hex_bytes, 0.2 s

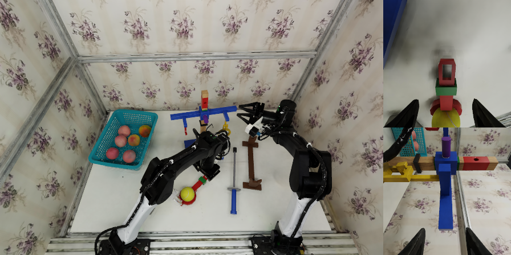R 212 643 607, -94 0 35, 0 -100 1, 50. L 49 852 402, -7 100 -7, 72 0 -70, 67. Camera 923, -1 78 63, 100 1 0

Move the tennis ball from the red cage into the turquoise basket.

80080480080080080077C6A57FD7F57F58887FF161
